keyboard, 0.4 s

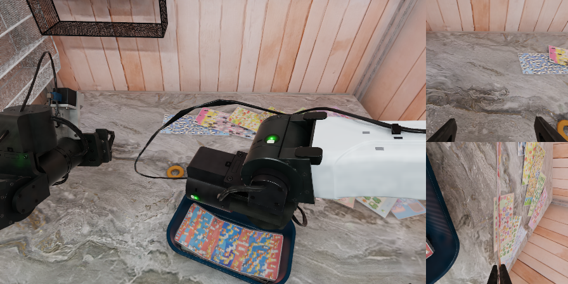R 132 370 271, 33 69 65, 32 -72 61, 2. L -247 381 399, 7 41 91, 100 -7 -5, 72. Camera 534, 2 70 71, 100 -4 0

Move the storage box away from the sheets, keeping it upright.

R> d39 f15 w39 i1 e3 l1 x2 L> d76 f9 s49 k28 e14 l3 x21
